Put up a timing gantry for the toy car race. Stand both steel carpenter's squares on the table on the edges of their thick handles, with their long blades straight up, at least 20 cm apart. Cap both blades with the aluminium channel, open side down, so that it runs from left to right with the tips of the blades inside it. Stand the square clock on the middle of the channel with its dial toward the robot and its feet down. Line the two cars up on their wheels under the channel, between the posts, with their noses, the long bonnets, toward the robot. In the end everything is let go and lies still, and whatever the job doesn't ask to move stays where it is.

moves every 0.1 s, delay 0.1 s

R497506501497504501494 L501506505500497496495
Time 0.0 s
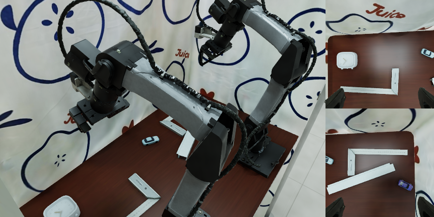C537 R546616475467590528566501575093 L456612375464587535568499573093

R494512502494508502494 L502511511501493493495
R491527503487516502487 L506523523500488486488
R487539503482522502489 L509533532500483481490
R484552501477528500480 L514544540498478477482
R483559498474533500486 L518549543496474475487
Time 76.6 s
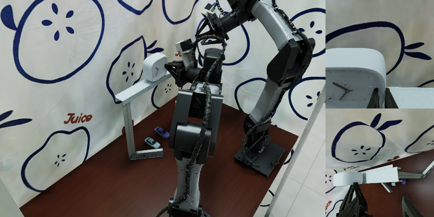C537 R534593470417556504550569552055 L503605444423502563563498577010

hold
hold
L500500500500500500528
L500500500500500500528
L500500500500500500522
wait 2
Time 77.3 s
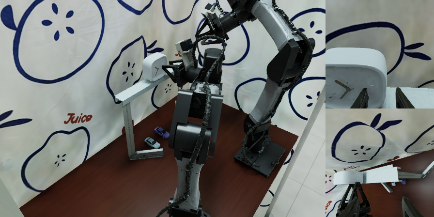C537 R534593470417556504550569552055 L503605444423502563563497577037

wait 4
L503501495499498500500
L507501489498497500500
L517499482498497501540
L523497478497497501540
L522498477497497501524
L516498479498497501517
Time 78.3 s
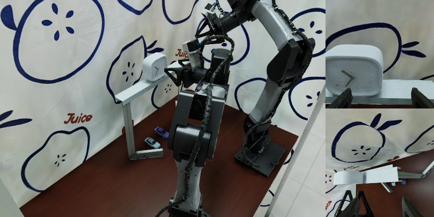C537 R534593470417556504550569552055 L509604441423501563563498577077

L511499482498497501515
L509499484499497500507
L508500487
L507500489
L505500491499499501500
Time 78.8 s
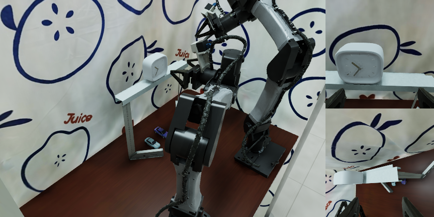C537 R534593470417556504550569552055 L515602435422501563563498578092

L505499491
L506498492500500500500
L507498492500501500500
L505499494
L503501495
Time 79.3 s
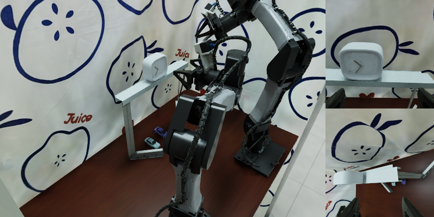C537 R534593470417556504550569552055 L517601433423501564564496577092

L501503496
L501504497
L501504497
L501503497
L501503497
L501503498
L500503498
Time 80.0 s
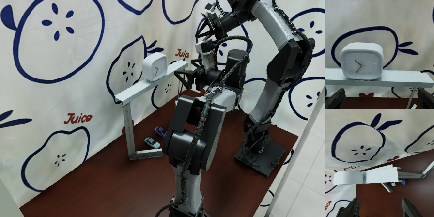C537 R534593470417556504550569552055 L518601433423501564564496577092

L501503498
L501502498
L501502498
L500502498
L500502499
L500502499
L500502498
L500502499
L500502499
L500502499
L500502499
L500502499
L500502499
L500501499
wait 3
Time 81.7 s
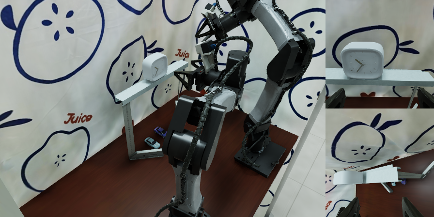C537 R534593470417556504550569552055 L517601432423501563563498577092

hold
hold
hold
hold
hold
